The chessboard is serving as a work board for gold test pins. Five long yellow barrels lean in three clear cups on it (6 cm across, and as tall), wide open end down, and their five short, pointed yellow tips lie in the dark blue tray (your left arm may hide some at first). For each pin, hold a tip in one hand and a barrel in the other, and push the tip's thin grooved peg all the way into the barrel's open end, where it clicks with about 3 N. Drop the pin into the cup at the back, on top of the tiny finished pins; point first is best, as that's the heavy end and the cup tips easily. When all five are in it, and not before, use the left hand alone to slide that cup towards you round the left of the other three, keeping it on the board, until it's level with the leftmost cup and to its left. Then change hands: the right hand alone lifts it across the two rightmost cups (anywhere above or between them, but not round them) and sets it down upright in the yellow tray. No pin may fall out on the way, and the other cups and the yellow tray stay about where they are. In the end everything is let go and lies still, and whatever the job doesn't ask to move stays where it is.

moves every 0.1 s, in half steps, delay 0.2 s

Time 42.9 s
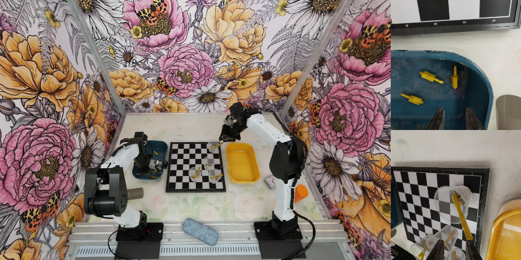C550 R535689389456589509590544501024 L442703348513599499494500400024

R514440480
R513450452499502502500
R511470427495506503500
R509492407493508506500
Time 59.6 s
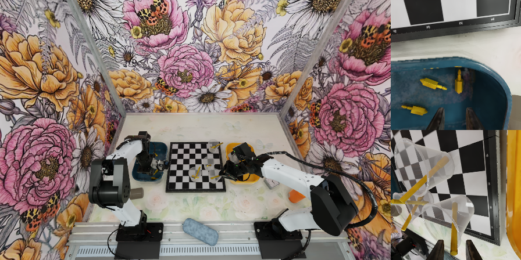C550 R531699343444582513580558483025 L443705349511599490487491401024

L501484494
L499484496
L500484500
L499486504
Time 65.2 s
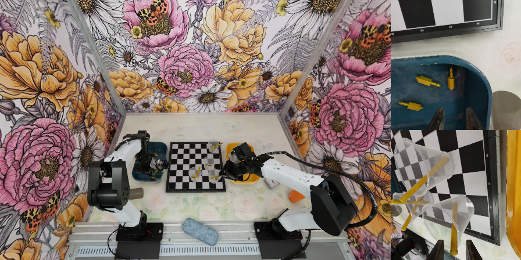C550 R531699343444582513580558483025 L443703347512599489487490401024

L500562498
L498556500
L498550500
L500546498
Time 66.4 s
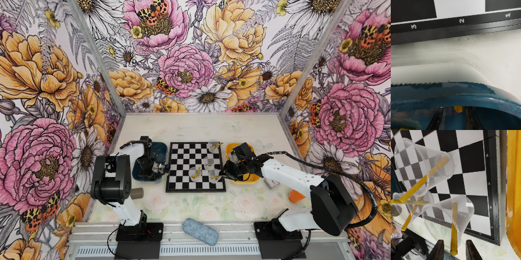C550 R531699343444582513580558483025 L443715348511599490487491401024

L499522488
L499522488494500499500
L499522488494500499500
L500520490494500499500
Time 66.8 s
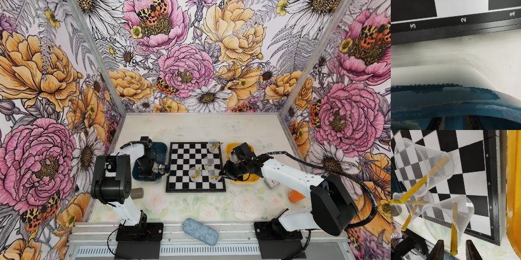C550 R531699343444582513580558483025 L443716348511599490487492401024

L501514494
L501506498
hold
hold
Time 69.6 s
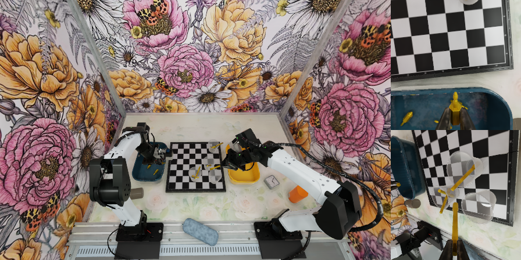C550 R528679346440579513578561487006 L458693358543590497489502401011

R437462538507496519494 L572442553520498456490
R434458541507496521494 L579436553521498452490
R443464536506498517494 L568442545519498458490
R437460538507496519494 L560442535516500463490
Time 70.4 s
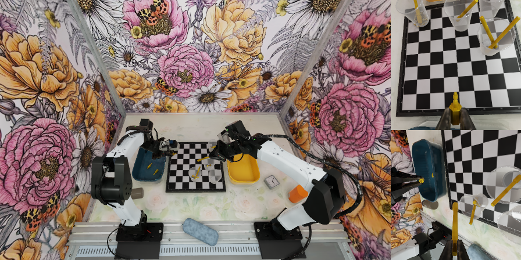C550 R513670355431571514571570495006 L472686366567574506494514401011

R454468530506498515494 L522462507509500487490
R459470526506498515494 L520462506510502489490
R462474522505498513494 L520460506510502489490
R462474522503498514494 L520460506510502489490
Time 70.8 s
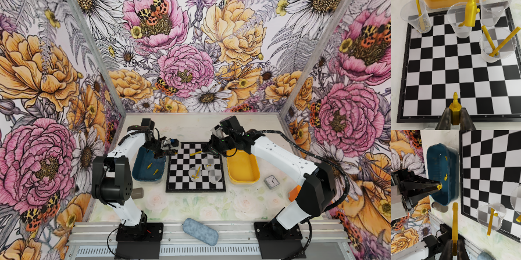C550 R507667359427567515567574498006 L474685366568573506495513401012

R462474523505498513494 L518460506512502489490
R466476521505498511494 L518460508512502489490
R466478521505498511494 L518458506512502489490
R466478521503498512494 L518458506512502489490
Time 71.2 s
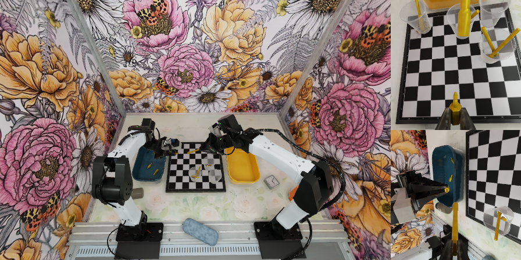C550 R504665360425565515565576499006 L474685365568573506495513401012

R468478520503498512494 L518458506512502489490
R474480519503498512494 L516462506512502491490
R477482514504498509494 L514468507510502491490
R480484511504498509494 L512470507509502494490
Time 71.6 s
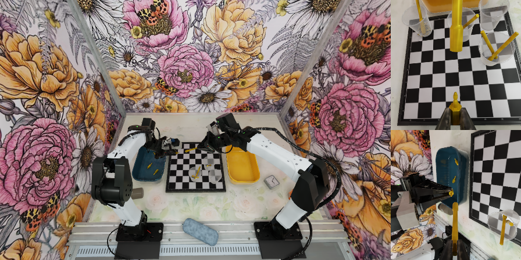C550 R501664361424563515564577499006 L475684365569572506495514401012

R480486513504498507494 L508474506507500494490
R480486513504500507494 L506480507507500496490
R482486512504500507494 L503486505
R486488510502500508494 L501492506
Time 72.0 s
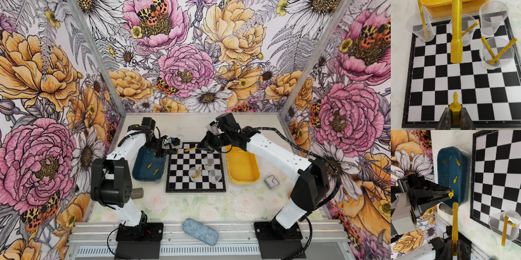C550 R501663362424563515564577500006 L476681366571570508495517402012

R491492506 L501498504
R495494505
R497498503
hold
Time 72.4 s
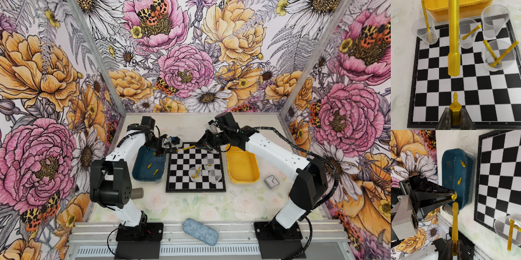C550 R499662363422560515561579501006 L477680366572569509495519402012

hold
hold
hold
hold
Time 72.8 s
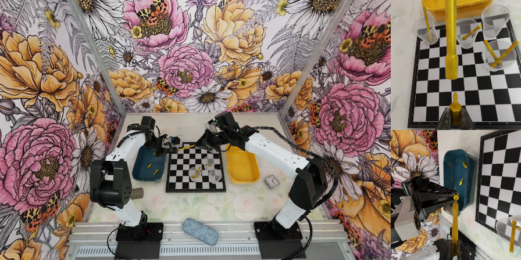C550 R499662363421560515561580501006 L477680366572569509495519402012

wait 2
L504498501499498502490
L511492502
L511490502
L507490502
L501494504
L497496503
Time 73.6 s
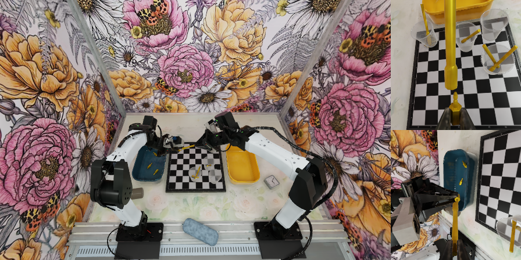C550 R499662363421560515561580501006 L479679366572569508495518402011

L497496503
L495496503
L495496503
L495496505
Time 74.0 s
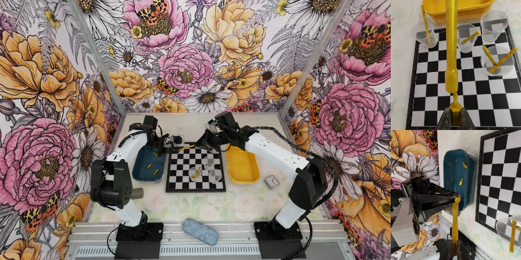C550 R499662363421560515561580501006 L479679366572569508495517402012

L497496503
L497498503
hold
hold
hold
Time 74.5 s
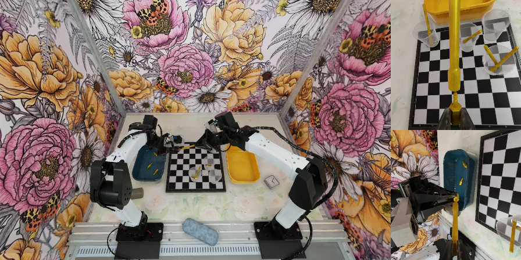C550 R499662363421560515561580501006 L479678366571570510495518402012

hold
L502500500
L504498499
L504496499
L506496499
L508494498
L509494496
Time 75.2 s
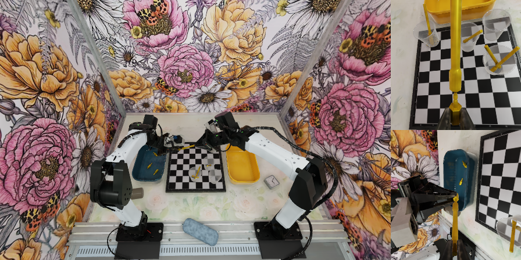C550 R499662363421560515561580501006 L479678367571570510495519402012

L505494497
L503496497
hold
hold
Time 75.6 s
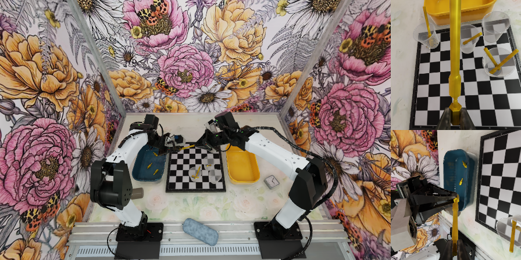C550 R499662363421560515561580501006 L480677366571570510495518402011

hold
L502498500
L504496499
L508494498
L510490498
L512490497
L514488497
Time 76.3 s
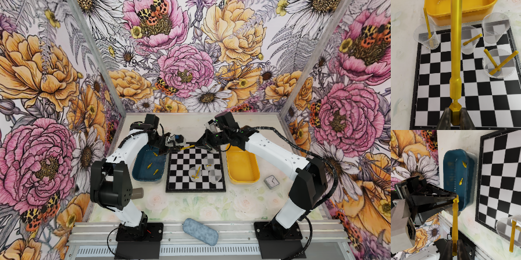C550 R499662363421560515561579501006 L481676366571570510495518402011

L514490497
L514488497
L517486496
L517486496
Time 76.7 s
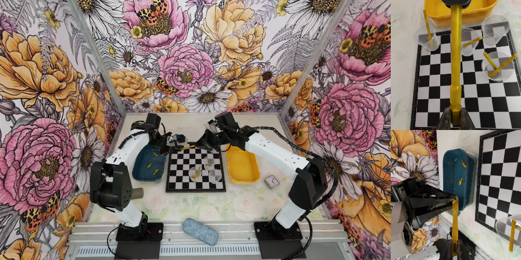C550 R499662363422560515561579501006 L483675366570571510495518402011

L514488497
L514488499
L514488499
L514488499501504496490
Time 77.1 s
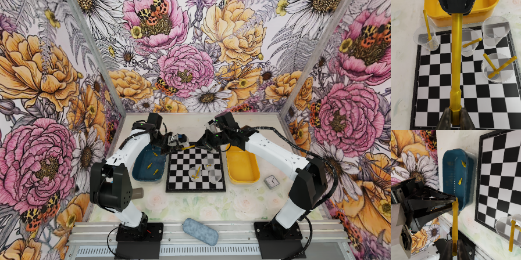C550 R499662363422560515561579500006 L483675365569572510496517402011

L514488499501504496522
L514488499503504495522
L512490497501504494518
L502498500
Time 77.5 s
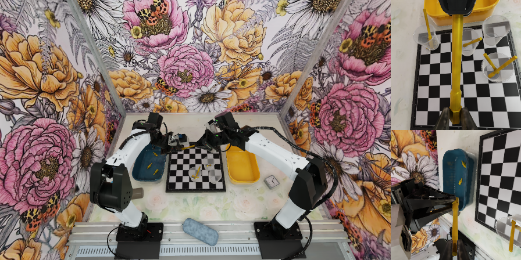C550 R499662363422560515561579501006 L484674365569572510495518402031

hold
L496502501
L468506504
L439508504
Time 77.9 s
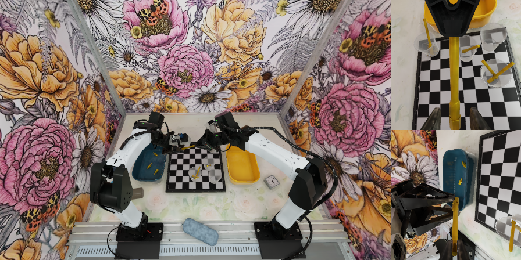C550 R499662363422560515561579500006 L486673365570570509494518402032

R520504516500500492494 L417516504499496502500
R540508531501500485494 L413524496495494505500
R563512547501500477495 L437534486490490509500
R577508555502500475495 L456540480484482510500
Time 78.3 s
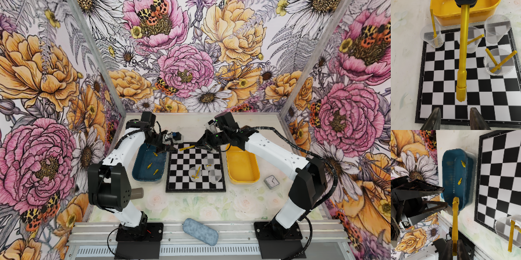C550 R500664364423562514563578501006 L474673367570570514500519402032

R577506547502498473495 L467544475482478512500
R578512541499498471494 L466546477481472517500
R579516539499498469494 L463546484482466519500
R581518538498498467494 L460548487482464519500
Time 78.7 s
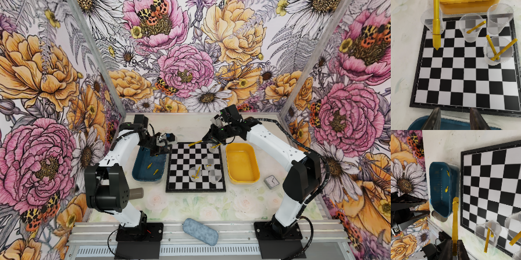C550 R510665374430570516571571501006 L469676365567572515507514401032

R584522540498498467495 L456552490480462521500
R586526539498498466494 L454552490480462521500
R585528535496498468494 L455552492482462521500
R584532533496498466494 L454552488482460521500
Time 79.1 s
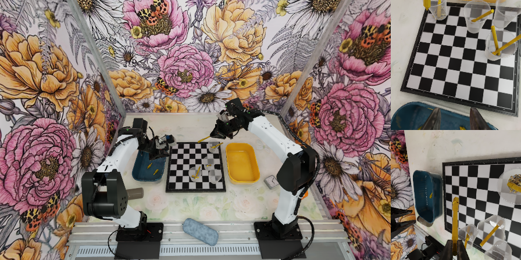C550 R521668383440578517580561502006 L466680363560577520522508403032

R584534533496498466494 L452550489482460521500
R582532532496500466494 L453548491482460521500
R560522517494500475494 L448554490481456523500
R541510498494500483494 L445560486477452526500
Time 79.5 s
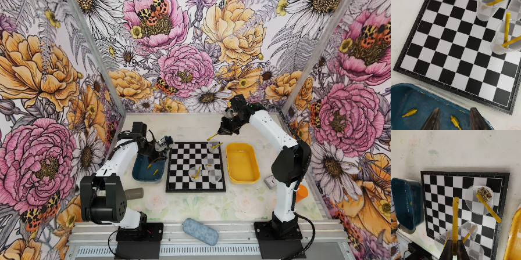C550 R532674391452586518587549502006 L462684362552582523537502407032

R524500488496500491494 L441564485476446528500
R515494486496500493494 L441564485476444528500
R514494488497500495494 L441562485478446528500
R514492488495502495494 L445558486479452526500
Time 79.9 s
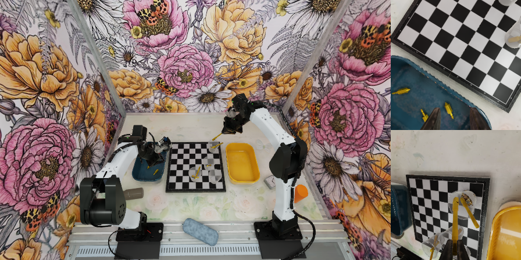C550 R536676393456588517590544502006 L456691360540589524557497418032

R510490491 L452550487483458525500
R507490494 L463540490488470519500
R503496497 L467538490488476519500
L471538489490478517500
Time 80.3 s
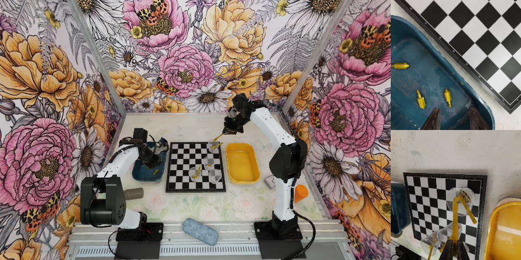C550 R537675391458589515590543502006 L451696359528593524572496431032

L472540486488480517500
L472542484486480518500
L472542484486480518500
L472544484486480518500
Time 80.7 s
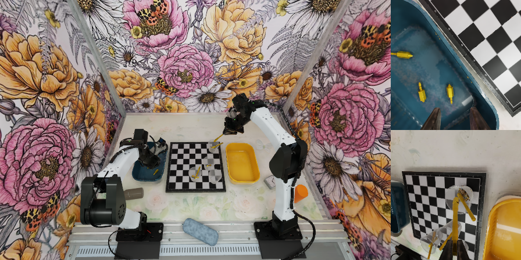C550 R537675391458590515591542501006 L449697359523594524578497438032

L475544483487486515500
L478540485489490513500
L482534486489494513500
L483532488491496513500
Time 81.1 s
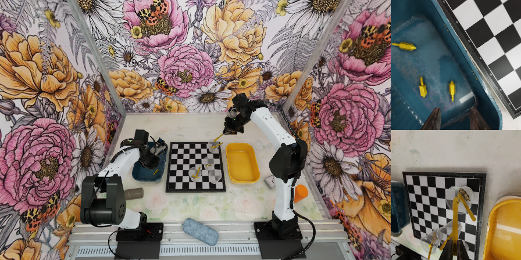C550 R537675391458590515591542501006 L448699359520595524582497443032

L483532488491496513500
L485532487490498511500
L487528487492498510500
L492516492496498507500
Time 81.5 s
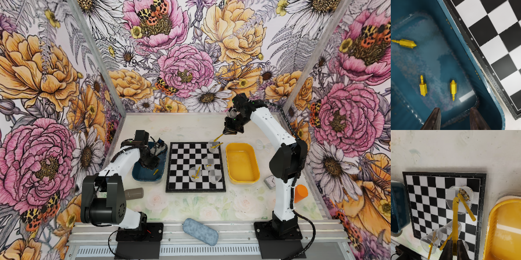C550 R537675391458590515591542501006 L447701358517596522583498444032

L495506497
hold
hold
hold
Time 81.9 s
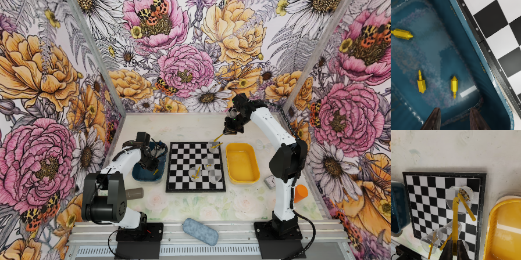C550 R537675391458590515591542501006 L446703357514597520583500445032

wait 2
R498514500
R499530502
R496544501
R497554497
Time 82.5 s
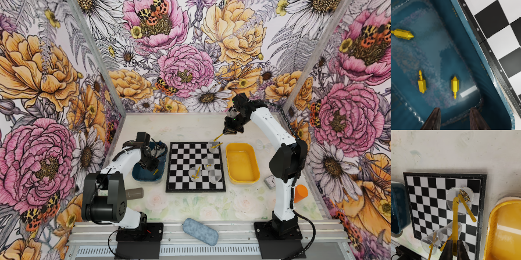C550 R537676392458589516590543501006 L446703357514597520583500445032

R495552497
R496548499
R498532499
R498514499
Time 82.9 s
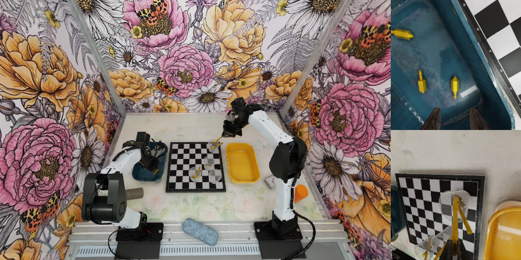C550 R537684392458590514591542500006 L446703357514597520583500445032

R500504498504500501519
R501502494502500501519
R502504489500500500515
R501498487
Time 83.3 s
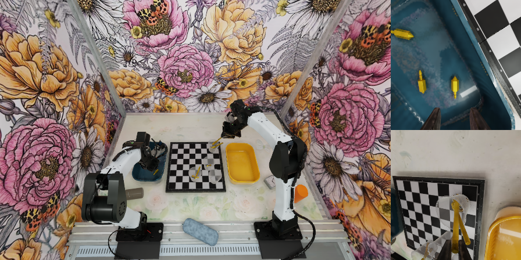C550 R536686393458589516590543501024 L446703357514597520583500445032

R502494489
R500490492
R505468486
R508450484
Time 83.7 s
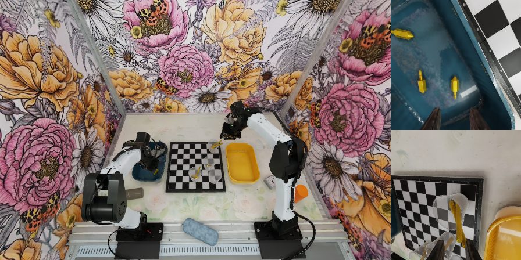C550 R537687392458589515591543500024 L446703357514597520583500445032

R495456460501512494500
R480468443501526487500
R466484428502538483500
R458500430504544481500
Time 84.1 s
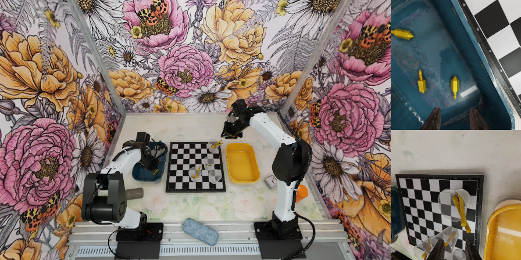C550 R536681388460590519591541497024 L446703357514597520583500445032

R464510445506552480500
R470516454507558480500
R473516455509560479500
R472512453509562479500
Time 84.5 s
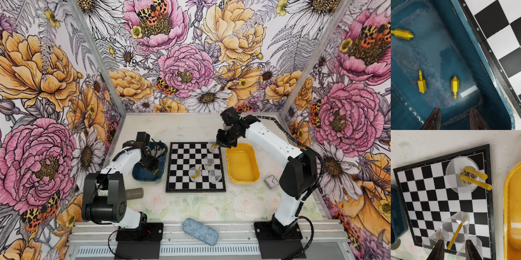C550 R527680373472593525593533482024 L446703357514597520583500445032

R474512453511562479500
R480516451511564477500
R489526455508562475500
R495534464507556476500
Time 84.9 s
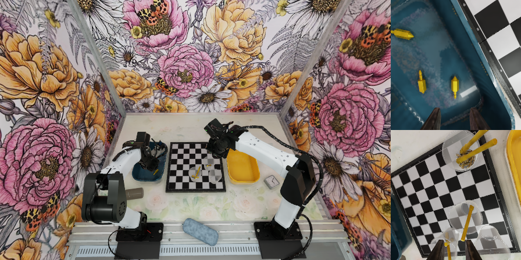C550 R519681362486593534588528462024 L446703357514597520583500445032

R499540478507550476500
R507536494505536478500
R510534498506530480500
R510530500504526483500
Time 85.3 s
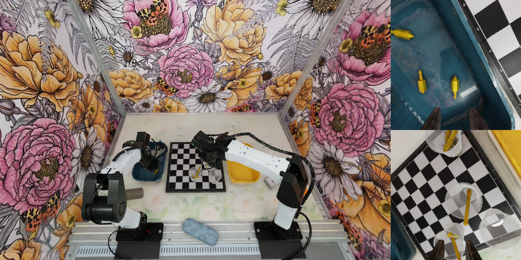C550 R515684355498593537580524445024 L446703357514597520583500445032

R503530497504522483500
R501532496504518481500
R503532495504516481500
R505530497504516481500
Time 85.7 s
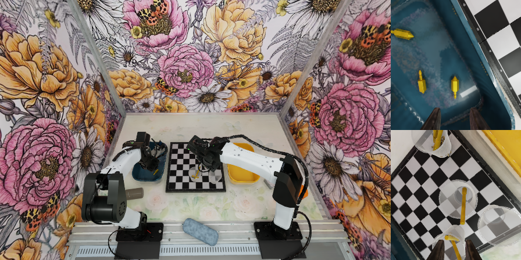C550 R514686354504592538574523437024 L446703357514597520583500445032

R506530499504516481500
R506528499502514481500
R509524502502510481500
R513522503502506483500
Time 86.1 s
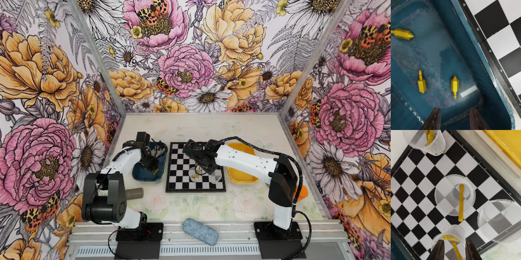C550 R513688352508592538570522432024 L446703357514597520583500445032

R514518505502504483500
R514518505502502483500
R514518505502502483500
R513518503500500484500
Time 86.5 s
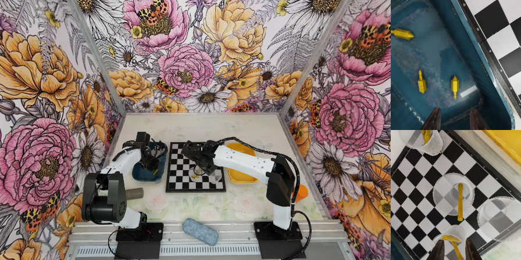C550 R513689352509592538569522431024 L446703357514597520583500445032

R511516503501500485500
R507510502500500490500
R504502501501500494500
hold
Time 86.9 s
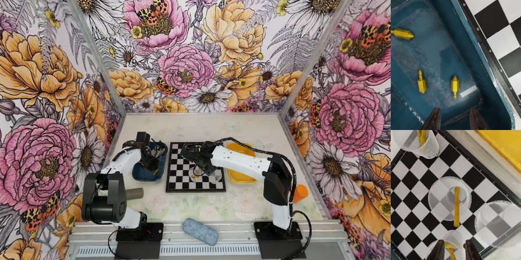C550 R514691353515591538570518431024 L446703357514597520583500445032

hold
hold
hold
hold
